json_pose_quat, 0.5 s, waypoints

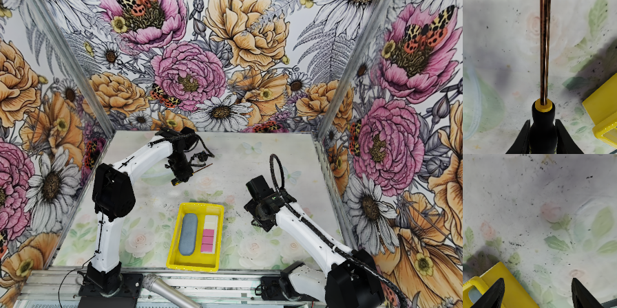R 224 -196 112, 31 8 -95, -65 -71 -27, 68. L 382 104 111, 1 -1 -100, -84 -55 0, 26. Camera -129 -93 895, 64 0 -77, 2 -100 1
{"right": {"position": [0.224, -0.196, 0.112], "rotation": [0.096, -0.914, 0.371, -0.132], "gripper": 0.068}, "left": {"position": [0.382, 0.104, 0.111], "rotation": [0.004, 0.879, -0.476, 0.007], "gripper": 0.026}}

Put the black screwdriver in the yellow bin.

{"right": {"position": [0.224, -0.196, 0.113]}, "left": {"position": [0.212, 0.038, 0.131], "rotation": [0.014, 0.987, -0.144, 0.075], "gripper": 0.010}}
